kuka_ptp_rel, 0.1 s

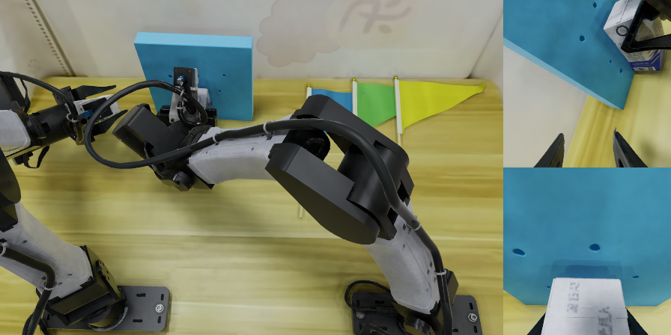R joints 62 124 79 -5 55 44, 352 126 77, 90 -5 -44, -5 -100 0, 50. L joints 29 97 39 3 65 96, 355 274 91, 66 -67 -35, -68 -34 -65, 42. Camera -83 -1 720, 44 3 -90, 3 -100 -2

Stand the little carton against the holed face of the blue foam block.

R: PTP_REL {A1 0.00, A2 -0.06, A3 -0.17, A4 0.42, A5 -0.02, A6 -0.08}
R: GRIP(34.0)
L: GRIP(42.3)
